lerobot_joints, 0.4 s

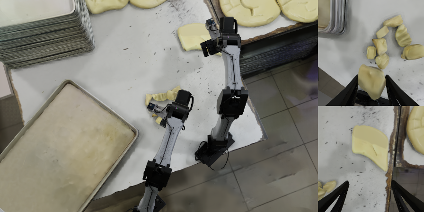R joints -44 111 104 -63 -8 -23, 337 -524 167, 34 -13 -93, -35 -94 0, 95. L joints -62 129 123 -85 -11 -83, 232 -139 121, 18 10 -98, 35 -93 -4, 57. Camera 96 46 1459, 15 -15 -98, -68 -73 0
{"right_j1.pos": -44.1, "right_j2.pos": 111.1, "right_j3.pos": 103.6, "right_j4.pos": -63.0, "right_j5.pos": -8.2, "right_j6.pos": -22.9, "right_grip.pos": 100, "left_j1.pos": -62.1, "left_j2.pos": 128.8, "left_j3.pos": 122.9, "left_j4.pos": -84.6, "left_j5.pos": -11.5, "left_j6.pos": -83.3, "left_grip.pos": 60}

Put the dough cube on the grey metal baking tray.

{"right_j1.pos": -44.1, "right_j2.pos": 111.1, "right_j3.pos": 103.6, "right_j4.pos": -63.0, "right_j5.pos": -8.2, "right_j6.pos": -22.9, "right_grip.pos": 100, "left_j1.pos": -62.1, "left_j2.pos": 127.9, "left_j3.pos": 123.8, "left_j4.pos": -85.3, "left_j5.pos": -11.5, "left_j6.pos": -83.3, "left_grip.pos": 59}
